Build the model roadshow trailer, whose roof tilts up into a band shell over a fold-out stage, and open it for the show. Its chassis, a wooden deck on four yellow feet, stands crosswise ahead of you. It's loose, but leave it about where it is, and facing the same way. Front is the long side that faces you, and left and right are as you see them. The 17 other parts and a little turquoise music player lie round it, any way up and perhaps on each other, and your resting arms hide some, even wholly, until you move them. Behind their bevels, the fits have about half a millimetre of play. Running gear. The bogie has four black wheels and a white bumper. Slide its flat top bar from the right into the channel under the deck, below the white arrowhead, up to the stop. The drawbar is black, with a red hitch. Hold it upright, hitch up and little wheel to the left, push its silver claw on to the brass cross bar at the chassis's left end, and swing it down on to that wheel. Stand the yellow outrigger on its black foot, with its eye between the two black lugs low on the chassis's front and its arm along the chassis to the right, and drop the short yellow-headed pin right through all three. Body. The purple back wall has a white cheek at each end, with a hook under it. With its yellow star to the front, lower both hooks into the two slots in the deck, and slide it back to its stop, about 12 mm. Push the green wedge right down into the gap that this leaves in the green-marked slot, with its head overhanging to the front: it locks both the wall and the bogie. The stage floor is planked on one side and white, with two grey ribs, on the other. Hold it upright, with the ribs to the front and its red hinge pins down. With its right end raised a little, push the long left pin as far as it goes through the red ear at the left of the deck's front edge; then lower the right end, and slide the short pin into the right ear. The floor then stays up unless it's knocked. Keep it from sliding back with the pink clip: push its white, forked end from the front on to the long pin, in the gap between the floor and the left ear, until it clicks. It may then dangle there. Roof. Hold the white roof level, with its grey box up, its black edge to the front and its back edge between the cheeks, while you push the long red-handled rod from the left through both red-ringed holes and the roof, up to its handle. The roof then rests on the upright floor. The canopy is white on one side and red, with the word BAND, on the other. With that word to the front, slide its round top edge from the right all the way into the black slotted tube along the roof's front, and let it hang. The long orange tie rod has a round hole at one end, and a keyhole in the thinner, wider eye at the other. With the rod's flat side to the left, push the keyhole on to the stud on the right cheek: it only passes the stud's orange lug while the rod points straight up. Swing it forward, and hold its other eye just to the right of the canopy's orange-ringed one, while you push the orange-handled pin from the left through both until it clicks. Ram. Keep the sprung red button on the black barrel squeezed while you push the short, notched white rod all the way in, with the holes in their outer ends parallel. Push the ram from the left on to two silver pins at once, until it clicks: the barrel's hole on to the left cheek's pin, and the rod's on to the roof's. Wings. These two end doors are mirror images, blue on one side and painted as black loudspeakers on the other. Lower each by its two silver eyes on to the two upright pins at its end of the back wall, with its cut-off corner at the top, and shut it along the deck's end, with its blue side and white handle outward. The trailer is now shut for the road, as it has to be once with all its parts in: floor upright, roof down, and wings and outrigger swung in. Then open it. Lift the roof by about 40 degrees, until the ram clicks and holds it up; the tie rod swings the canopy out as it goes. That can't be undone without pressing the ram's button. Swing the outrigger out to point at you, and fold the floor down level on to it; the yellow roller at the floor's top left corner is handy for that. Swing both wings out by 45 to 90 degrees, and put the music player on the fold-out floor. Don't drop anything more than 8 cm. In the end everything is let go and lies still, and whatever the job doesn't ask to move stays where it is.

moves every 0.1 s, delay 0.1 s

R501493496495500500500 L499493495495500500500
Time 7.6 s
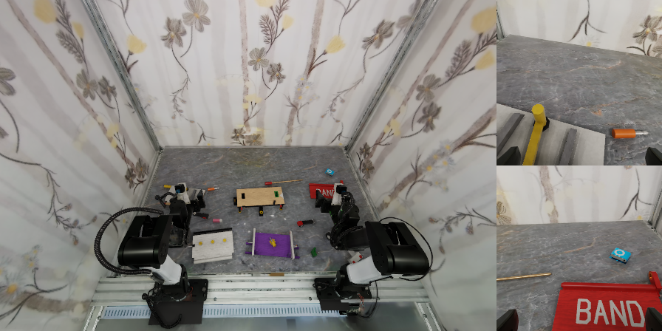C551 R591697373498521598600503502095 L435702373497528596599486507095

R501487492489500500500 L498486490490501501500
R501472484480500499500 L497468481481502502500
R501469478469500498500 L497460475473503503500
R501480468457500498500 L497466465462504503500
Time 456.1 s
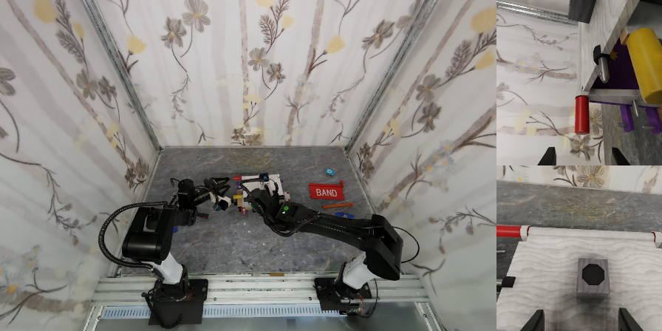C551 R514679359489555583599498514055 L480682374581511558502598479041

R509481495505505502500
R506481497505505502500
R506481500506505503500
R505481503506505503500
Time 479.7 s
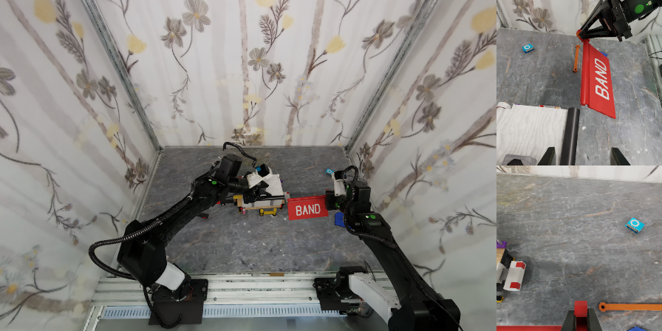C551 R583679360490560580599500512010 L520662350587548513517497401041

R503500507503503500491 L501498507503497500500
R502500507503503500491 L501498507503497500500
R502500507503503500491 L501498506503497500500
R502500507503503500491 L501498506503497500500
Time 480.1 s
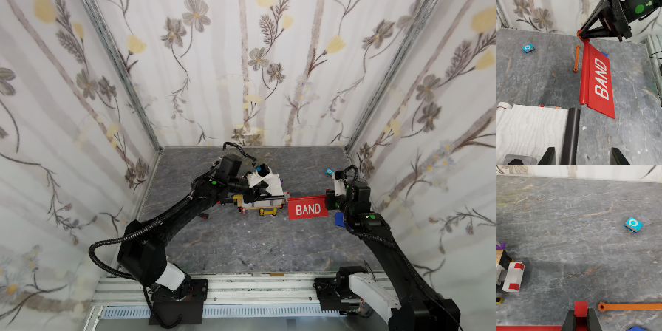C551 R583679360491560580599500511010 L520662350587548513517497401041

R503500507503502500491 L501498506503497500500
R503501507503502500491 L501498506503497500500
R503501507503502500491 L501498506503497500500
R503500507503502500491 L500499506502497500500
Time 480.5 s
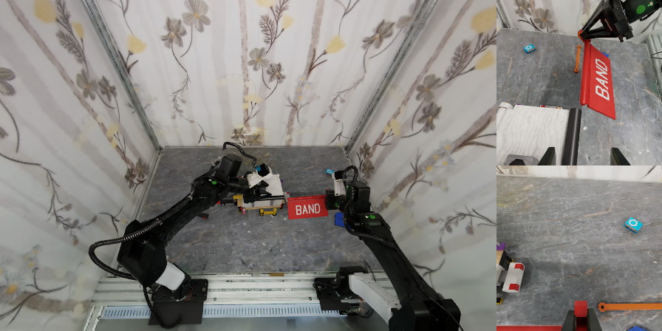C551 R583679360491560580599500511010 L520662351587547515518499402041

R503500507503502500491 L500499504
R503500507503502500491 L500500502
R503500507503502499491
R502500507503502500491
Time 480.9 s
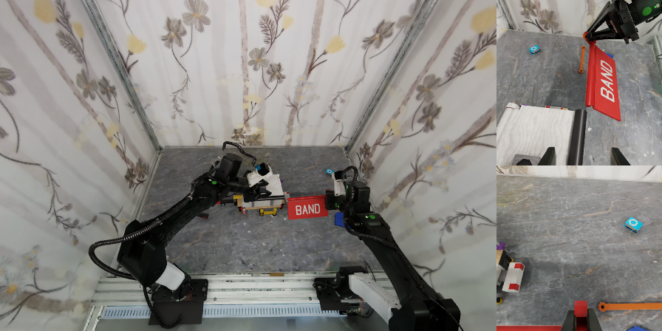C551 R583679360491560580599500511010 L520662352586547517519500402041

R503500507503502500491
R503500507503502500491
R503500507503502500491
R503500507503502500491
R503500507503502499491
R503500507502502499491
R503500507503502500491
R503500507502502500491
R503500507502502500491
R501500509503502500491
R500500511503502500491
R501500511503502500491
R501501510503502500491
R501500509503502500491
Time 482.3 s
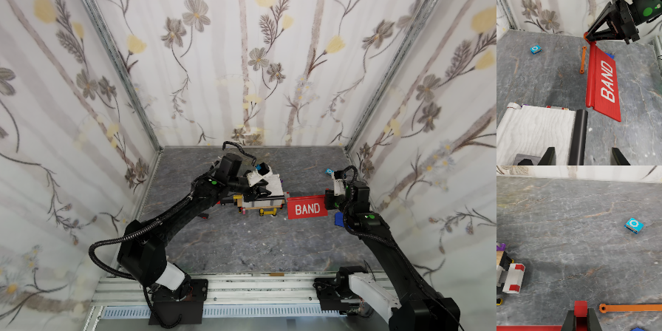C551 R583679361491559580599500511010 L520662352586547517520500402041

R501500509503502500491
R501501508502502500491
R502501508502502500491
R502501508502502500491
R502501508502502500491
R502501508502502500491
R502501508502502500491
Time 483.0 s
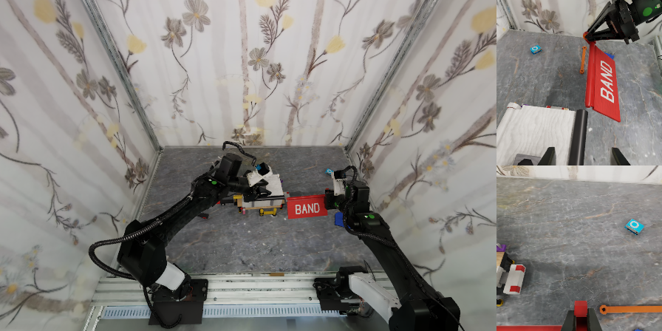C551 R582679361491559580599500511010 L520662352586547517520500402041

R502501507502502500491
R502500505
R501500502
hold
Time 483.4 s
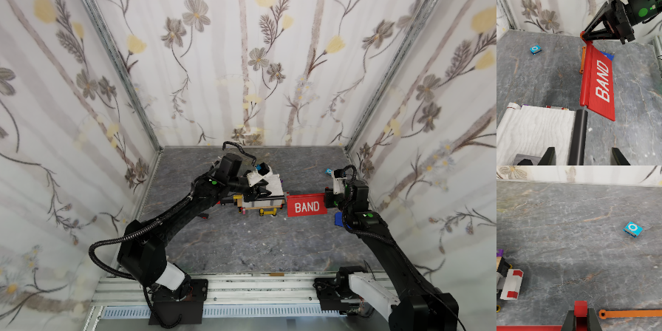C551 R583679363492558581599500510010 L520662352586547517520500402041

hold
hold
hold
hold
hold
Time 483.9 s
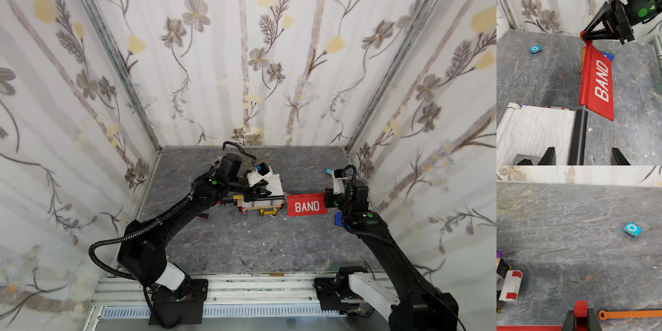C551 R583679363492558581600500510010 L520662352586547517520500402041

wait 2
R499500500
R498500500
R497500500
R496501500
R498500500
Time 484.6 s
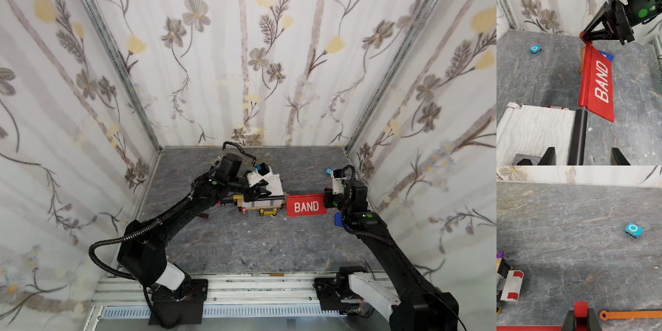C551 R582679363492557581599500510010 L520662352586547517520500402041

hold
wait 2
R500500500
R499500499
R498500498
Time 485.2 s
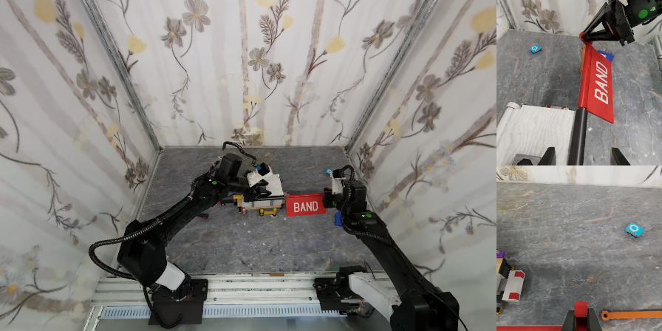C551 R582679363492557582600500510010 L520662352586547517520500402041

R498500498
R499500498
hold
hold
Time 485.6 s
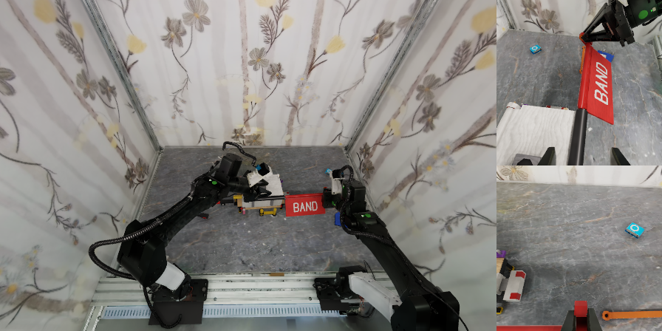C551 R581679363492557582600500510010 L520662352586547517520500402041

hold
hold
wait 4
R499502499
R498501499
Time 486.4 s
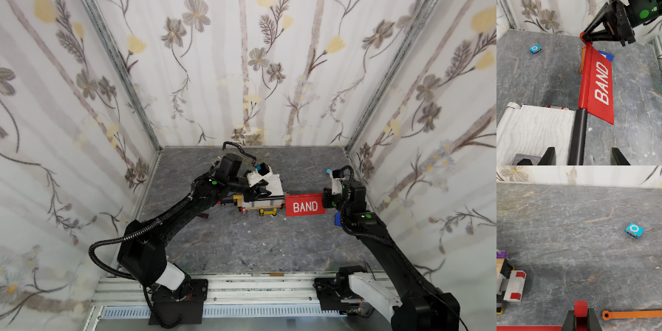C551 R581679363492557582600500510010 L520662352586547517520500402041

R498501498
R499500498
R500500499
hold
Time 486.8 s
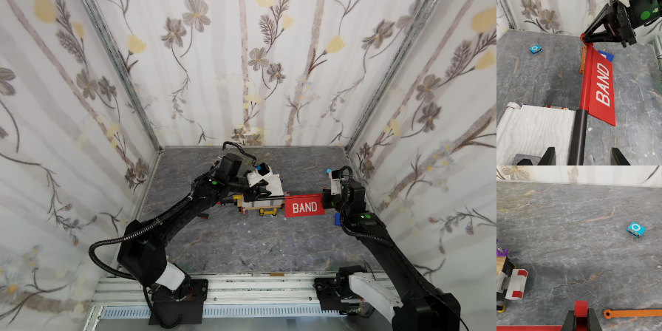C551 R580679362492557582600500510010 L520662352586547517520500402041

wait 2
R499501500
R498500500
R497500500
R497500500
R497500500
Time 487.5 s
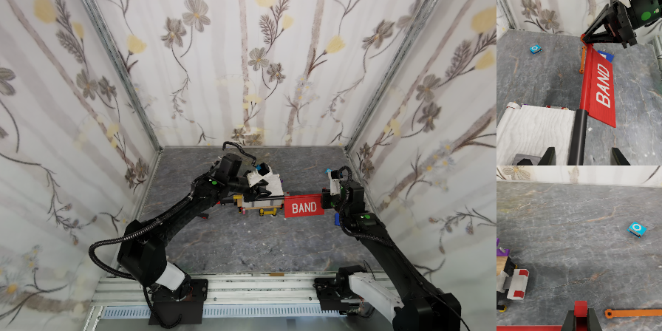C551 R580679362492557581599500510010 L520662352586547517520500402041

R496500500
R496500500
R496500500
R496500500
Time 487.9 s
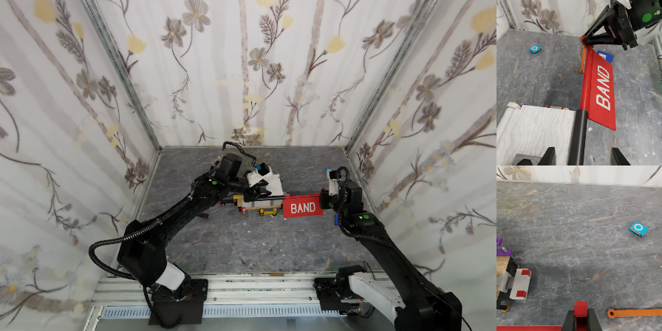C551 R578679362492557582600500510010 L520662352586547517520500402041

R495501500
R493500500499500501491
R491501500
R491501500
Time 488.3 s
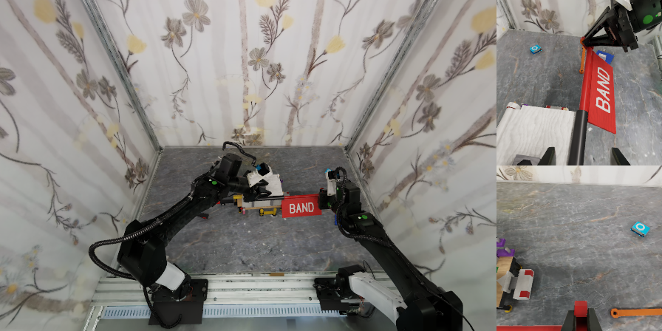C551 R577679362492557582600500509010 L520662352586547517520500402041

R491500501
R492500501
R492500501
R491499501
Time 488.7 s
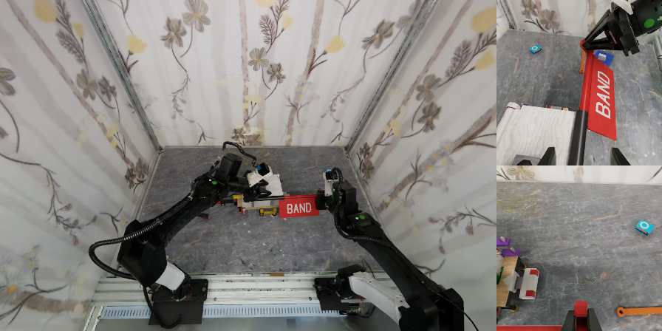C551 R574679361492558581600501509010 L520662352586547517520500402041

R491499501
R490499502
R490498502
R491498502
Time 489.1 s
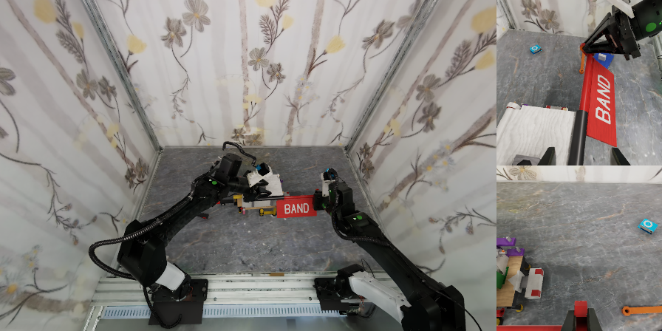C551 R571680361492558581600502508010 L520662352586547517520500402041

R491498502
R490498502
R490498502
R490498502
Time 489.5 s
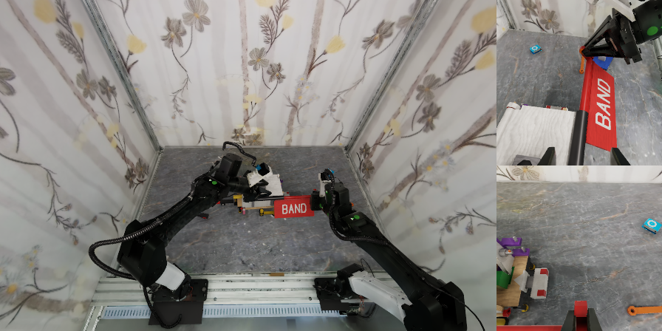C551 R569680360492557581600502508010 L520662352586547517520500402041

R490498502
R490498502
R490498502
R490499502
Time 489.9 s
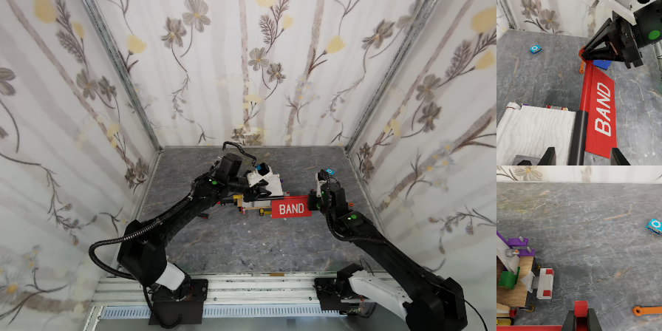C551 R566679360492557582600502508010 L520662352586547517520500402041

R491499502
R490499502
R490499502
R490499502
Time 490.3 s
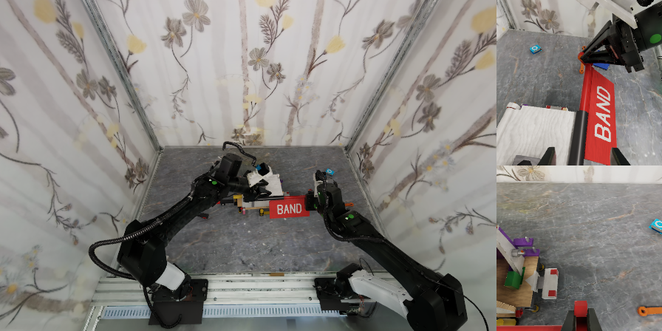C551 R564679360492557582600502508010 L520662352586547517520500402041

R490499501
R490499501
R490499501
R489499502
